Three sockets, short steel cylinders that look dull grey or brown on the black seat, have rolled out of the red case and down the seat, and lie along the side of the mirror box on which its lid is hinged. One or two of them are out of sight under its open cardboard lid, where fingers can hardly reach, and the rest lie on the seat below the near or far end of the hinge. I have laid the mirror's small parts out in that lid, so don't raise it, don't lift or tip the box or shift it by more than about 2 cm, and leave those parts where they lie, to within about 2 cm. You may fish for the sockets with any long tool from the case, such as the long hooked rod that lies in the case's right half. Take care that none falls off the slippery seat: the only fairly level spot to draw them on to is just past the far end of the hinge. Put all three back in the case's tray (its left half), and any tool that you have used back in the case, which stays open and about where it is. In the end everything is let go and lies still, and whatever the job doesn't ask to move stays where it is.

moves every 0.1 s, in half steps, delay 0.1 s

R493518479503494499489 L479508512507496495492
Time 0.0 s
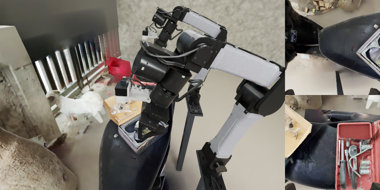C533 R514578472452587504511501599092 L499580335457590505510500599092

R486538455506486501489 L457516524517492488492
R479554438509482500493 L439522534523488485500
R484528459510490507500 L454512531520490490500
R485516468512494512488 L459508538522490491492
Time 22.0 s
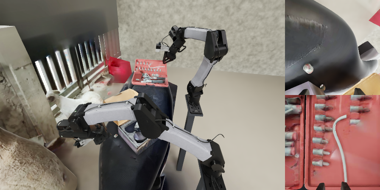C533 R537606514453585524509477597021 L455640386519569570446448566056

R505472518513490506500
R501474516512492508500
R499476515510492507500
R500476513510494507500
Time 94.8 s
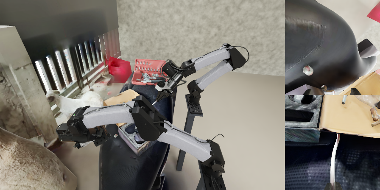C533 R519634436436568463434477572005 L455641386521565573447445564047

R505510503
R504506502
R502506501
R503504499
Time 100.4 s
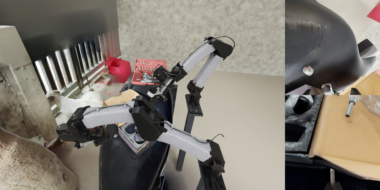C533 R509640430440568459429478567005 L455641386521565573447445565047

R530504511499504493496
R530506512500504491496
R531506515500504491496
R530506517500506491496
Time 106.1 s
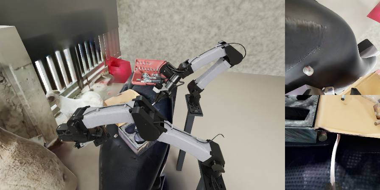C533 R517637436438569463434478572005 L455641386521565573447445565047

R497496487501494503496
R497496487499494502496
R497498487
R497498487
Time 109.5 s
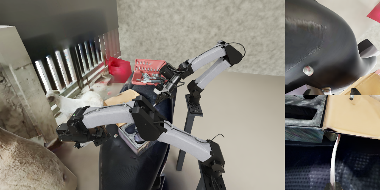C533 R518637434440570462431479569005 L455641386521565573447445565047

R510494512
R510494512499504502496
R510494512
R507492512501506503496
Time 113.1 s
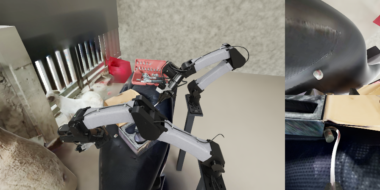C533 R522637435440571463433480571005 L456645384522570568443453567044

R468480515501508507496 L503478499459490507500
R469478518501508507496 L502480496463490507500
R467476522503510508496 L501484494475492506500
R465474525504512506496 L500484496484494505500
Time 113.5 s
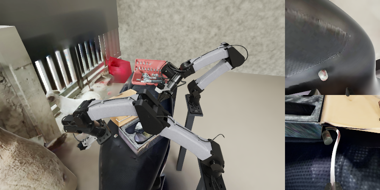C533 R520637435440570462433481572005 L457645384520582553440468573036

R465472525504512506496 L498482499490496506500
R468474524505510507496 L499480502493498505500
R472476520505508507496 L498476504495500506500
R476480517505508507496 L497476505496500507500
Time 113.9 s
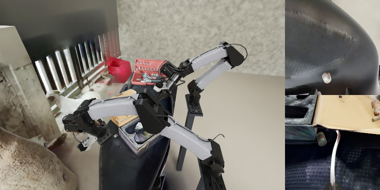C533 R519636437439570462434482573005 L457646383520584550439471573036

R479482516506508505496 L499476506496500507500
R479482516506508505496 L499476506496500507500
R479482516505508507496 L499476506496500507500
R479482516505508507496 L499476506496500507500
R479484516506508505496 L499476506496500507500
R479482516505508507496 L499476506496500507500
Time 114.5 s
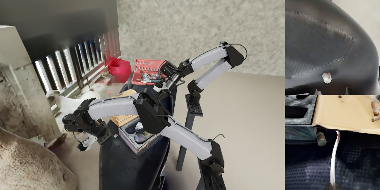C533 R519636437439570462434482573005 L457645383520585549438472574036

R479482516506508505496 L498484504
R479482516506508505496 L499494502
R479482516505508507496 L501504498
R478482518505508507496 L501506498
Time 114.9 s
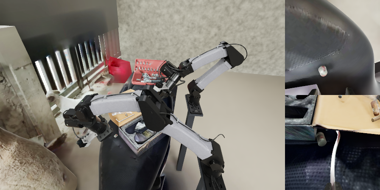C533 R519636437439570462434482573005 L457642384517586548440470574036

R479482516506508505496 L500506500
R479482516506508505496
R479482516505508507496
R479484516506508505496
R479482516505508507496
R479484516506508505496
R479484516506508505496
R479482516505508507496
R479482516505508507496
R479482516506508505496
R479484516506508505496
R479482516505508507496
R479482516505508507496 L514518512495502487500
R479482516505508507496 L527528522490504475500
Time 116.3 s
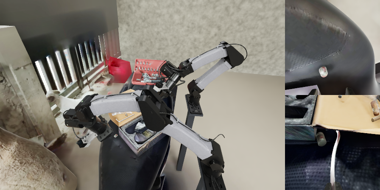C533 R519636437439570462434482573005 L457642384517586548439471574036

R479482516506508505496 L530532521489504472500
R479482516505508507496 L546548516489502468500
R479484516505508504496 L554552504489500468500
R480486513505506504496 L543542494491498473500
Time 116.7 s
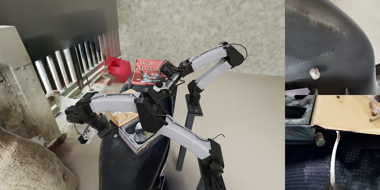C533 R518636437439570463435481573005 L458644389521587545441474576036

R480486513505506504496 L538546494492498476500
R482484514504506506496 L538548496493498479500
R483486512504506506496 L536546495494498481500
R483486512505506504496 L526542497495498487500
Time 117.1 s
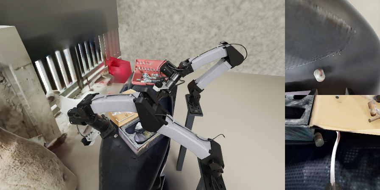C533 R518636437438570464435481573005 L461647390526586543439480576036

R483486512503506504496 L512532499497500492500
R483486512503506504496 L504524500
R483486512503506504496 L504524500
R483486512503506504496 L507528499
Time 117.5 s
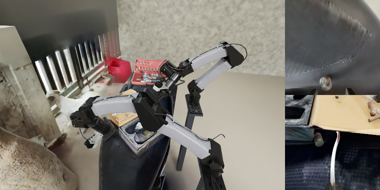C533 R518635437438570464435481573005 L463650390528586543438482577036

R483486512505506504496 L509532500
R487488509503504504496 L511530496498500495500
R491492505 L510526498498498495500
R494494504 L508520497498498495500
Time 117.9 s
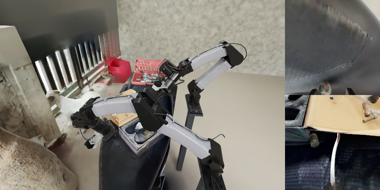C533 R517635438437570466436479574005 L463652390528586543438482577036

R495494502 L506512496
R495494502 L505510498
R495494502 L508510497
R495494502 L508508497
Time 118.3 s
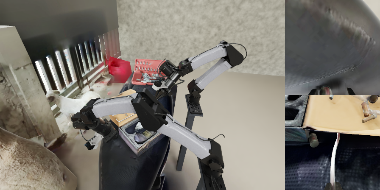C533 R517635438437570466436479574005 L463653390528586543438482576036

R495494502 L508508497
R495494502 L508508497
R495494502 L508508497
R495494502 L508508497
R496496500 L508508497
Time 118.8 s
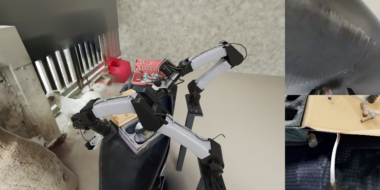C533 R516634439437570466437479575005 L463654390528586543438482576036

R496496498 L508508497
R497498496 L508508497
R499498497 L508508497
R499498497 L508508497
R499498497 L508508497
R499498497 L508508497
R499498497 L508506497
R499498497 L508506497
R499498497 L506506496
L505506498
L505506498
L505506498
L505506498
L505506498500500496464
L505506498500500496464
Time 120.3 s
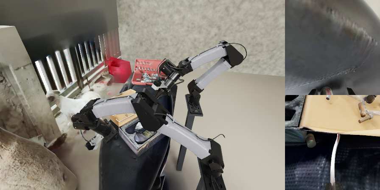C533 R516634439437570467437479575005 L463654390528586543438483576025

L505506498500500496485
L505506498500500496488
L505506498500500496488
L505504498500500496488
R513496504500504500496 L497480487
R526494511499506497496 L488456479
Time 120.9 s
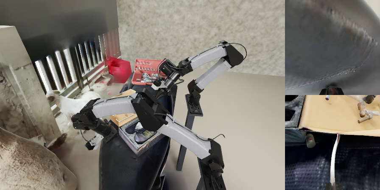C533 R516634439436570467437478575005 L463654390528586543438483576013

R537490516499510497496 L484432470498504508490
R548498519500512491496 L487416463497508516490
R554496522500510487496 L493414456490512524490
R557490526503510484496 L483396458488518539490
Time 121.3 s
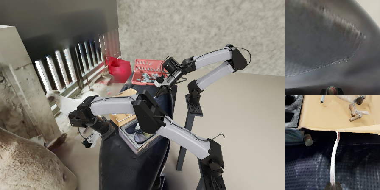C533 R519630442432567471442475578005 L461650389528587541440483578013

R555474529505506480496 L479380465488522552490
R554462526508502479496 L481382466488524556490
R548450526510496476496 L478394467486524560490
R546444520509488473496 L469404472486524565490
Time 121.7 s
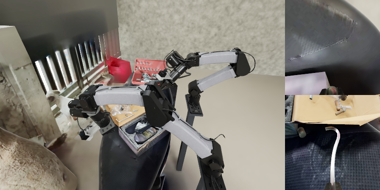C533 R523622448431569478448474581005 L462636384517593533449479584013

R536436531505490476496 L467406477484524568490
R531438542500494478496 L466402483485524571490
R525444559492504489496 L462392490484524573490
R518444569484512501496 L458386495485524575490
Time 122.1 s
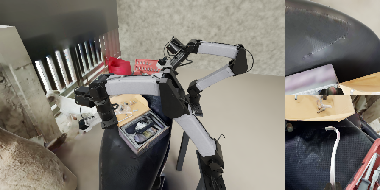C533 R524609457433573486450470581005 L463628380502596526461477589013

R516456563481514506496 L456392503486524569490
R511462550481510511496 L454400511489522564490
R505466540480506514496 L454406516491520558490
R507474544480508517496 L454408531493522555490
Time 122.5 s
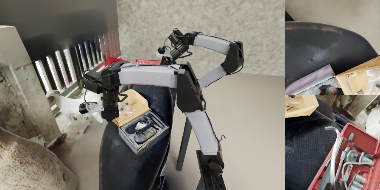C533 R525599476429570497467471590005 L462616381480596520479476595013

R508482551480510519496 L454404544496524554490
R510488552481512520496 L450396556498526555490
R509492554483512521496 L448388570503526553490
R508492557488512525496 L443386579506526552490
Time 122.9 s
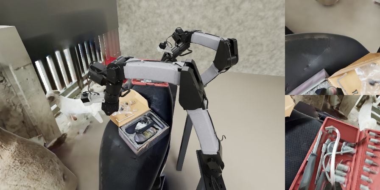C533 R528598488425566502481476595005 L461611387471594520494478597013

R509496563489512526496 L445396584506526547490
R504498542491506522496 L453430564503520535490
R505508540490506520496 L462450564501520530490
R507516544489506522496 L469452567501520530490
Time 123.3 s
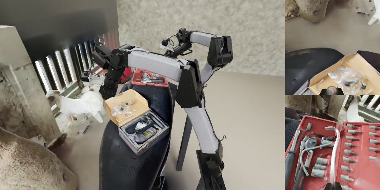C533 R531598500421560510495477597005 L457599399460588527510475596013

R516526559487512522496 L473442582502524532490
R509526540486508520496 L476442566504520529490
R507524539488508521496 L480446568504520529490
R509522545489510523496 L484454568502520528490
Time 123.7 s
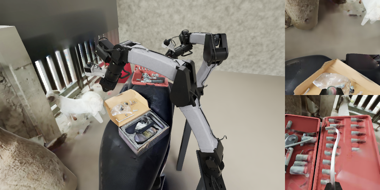C533 R534600511418555517505478597005 L456596411457584532522475594013

R517530560486516524496 L488454583504524529490
R511528541483510521496 L490458571505520527490
R501516516488504516496 L492458570505520527490
R492506494488496514496 L491456573507520530490
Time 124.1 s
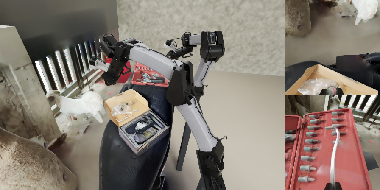C533 R537603521417550524516480597005 L457594421456582537534477591013

R492506485489496513496 L489452590510524534490
R494510481488494512496 L486454578509520531490
R494512481487494509496 L484452583512520535490
R494514479487494509496 L483450585515520537490
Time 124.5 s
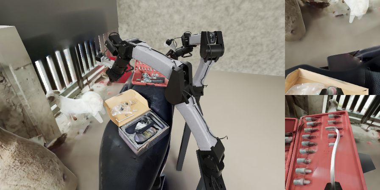C533 R537602523416549525517479596005 L461595430457581541543479588013

R494514479487494509496 L488450597516522539490
R494514479487494509496 L484452583515518537490
R494514479487494509496 L488460588516518535490
R494514479487496509496 L488460588518518536490
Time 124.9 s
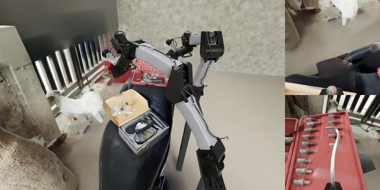C533 R537602522416548525517479596005 L464595442457577547555481581013

R494514479487496509496 L494458599519520538490
R495514482488496507496 L490460584516516535490
R496508485490496506496 L496468585517516533490
R498508486490496506496 L500468587517516533490
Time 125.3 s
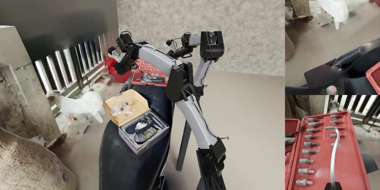C533 R537603522415548524516481597005 L468596453457572554564483575013

R498508486491496505496 L504460596520518537490
R497508487491496505496 L501458580520516532490
R495510487491496505496 L506462583522516533490
R497510487491496505496 L509462582522516533490
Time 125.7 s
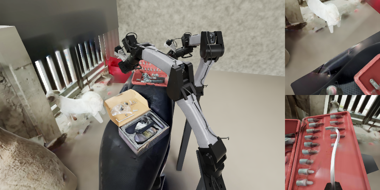C533 R537603522415547524516481597005 L472597463457569558571486569013

R495510487491496505496 L517462593524518534490
R497510487491496505496 L510450579524514532490
R498510486491496505496 L516454581524516532490
R495510487491496505496 L518460580523516531490
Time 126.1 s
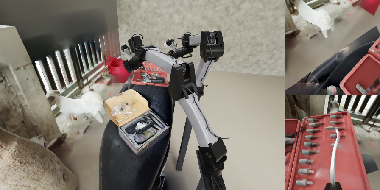C533 R537603522415547524516481597005 L479599473459564565579489561013

R495510487491496505496 L524464587524518532490
R497510487491496505496 L519464574523514529490
R498510486491496505496 L524468574523514529490
R495510487491496505496 L524470574525514530490
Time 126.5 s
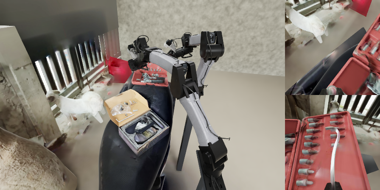C533 R537603522415547524516481597005 L486601482462560570585492553013

R495510487491496505496 L526470579527514531490
R497510487491496505496 L520494577526512528490
R498510486491496505496 L511514572525510526490
R496510485491496505496 L497508556524504523490
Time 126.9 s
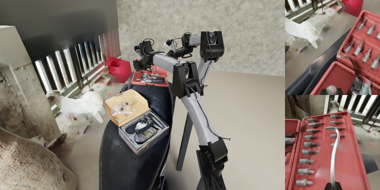C533 R537603522415547524516481597005 L493606491465556575589495545013

R495510487491496505496 L481506544523500520490
R495510487491496505496 L475494537526498519490
R496508485491496505496 L474488534526498519490
R497510487491496505496 L478480531524498519490
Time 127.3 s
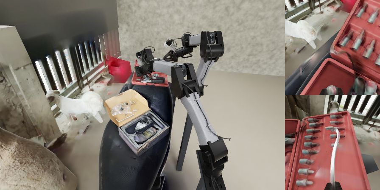C533 R537603522415547524516481597005 L494616494465555576590497544013

R497510487491496505496 L479478530522498518490
R495510487491496505496 L481476526522498518490
R495508487491496505496 L481474524522498515490
R497510487491496505496 L482478522522500515490
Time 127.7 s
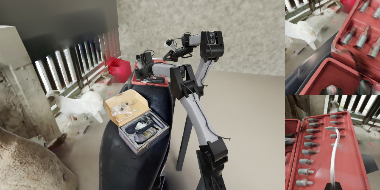C533 R537603522415547524516481597005 L493620495464553577590497544013

R497510487491496505496 L482474522520498514490
R495510487491496505496 L484480519518498513490
R496508485491496505496 L485486517516498512490
R496510485491496505496 L486492515514498512490
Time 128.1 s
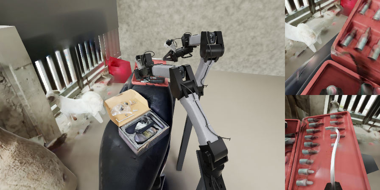C533 R537603522415547524516481597005 L493620496464551578590497544013

R495508487491496505496 L487494514514498512490
R495510487491496505496 L488494514513498511490
R498510486491496505496 L488494512511498510490
R496508485491496505496 L488494510509498509490
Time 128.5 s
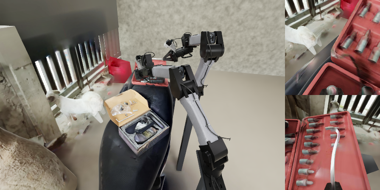C533 R537603522415547524516481597005 L493620497463548579590497543013

R495508487491496505496 L488494510509498509490
R495510487491496505496 L488494510509498509490
R495508487491496505496 L488494510509498509490
R495508487491496505496 L490494511509500509490
R497508487491496505496 L492494507507500508490
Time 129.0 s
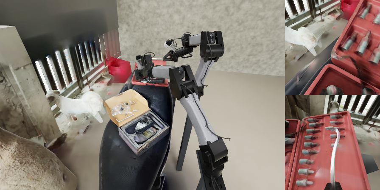C533 R537603522415547524516481597005 L492620497463547580590498544013

R496508485491496505496 L495496506505500504490
R495510487491496505496 L496494503
R498510486491496505496 L496496503
R497508487491496505496 L496496503
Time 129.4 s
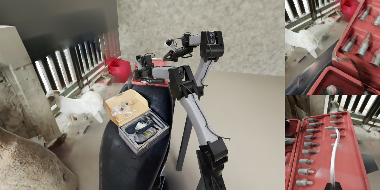C533 R537603522415547524516481597005 L492620498462545581590499544013

R496510485491496505496 L496496503
R496508485491496505496 L496496503
R497508487491496505496 L496496503
R497510487491496505496 L496496503
R496508485491496505496 L496496503
R496510485491496505496 L497496501
R498508486491496505496 L497496501
R495510487491496505496 L497496501
R496510485491496505496 L497496501
R498508486491496505496 L497496501
R497510487491496505496 L497496501
R495510487491496505496 L497496501
R496510485491496505496 L497496501
R495522487491496505496 L497496501502500501516
R493536488491496505496 L497496501502500501516
R493548488491496505496 L501466498505500503513
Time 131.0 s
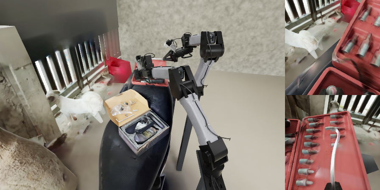C533 R537603522415547524516481597005 L491620498461545581590499544014

R490552488492496503496 L502430492511500505500
R491542491492496503496 L503402488514500507500
R493534492494498504496 L508372484518500509500
R493524492494498504496 L506370483518500509500
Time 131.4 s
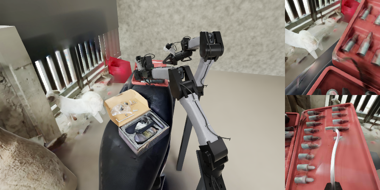C533 R537610522415548523517482597005 L492621498461544581590499544027

R495522488494496504496 L508342479522500511500
R495516488492496503496 L507352481520500510500
R494518486492496503496 L510340476520500510500
R494522486492496503496 L511336470520500510500
